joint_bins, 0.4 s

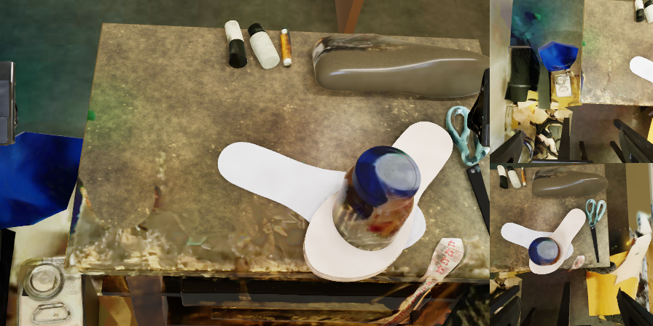R joints -11 80 96 -79 -5 -8, 302 -273 300, 47 1 -88, -3 -100 -2, 92. L joints -2 79 94 -80 -1 -5, 291 223 294, 44 0 -90, 5 -100 2, 92. Camera -1 4 723, 51 -5 -86, 0 -100 6

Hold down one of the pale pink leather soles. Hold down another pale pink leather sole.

134 146 120 144 136 151 255 91 154 130 134 112 62 255
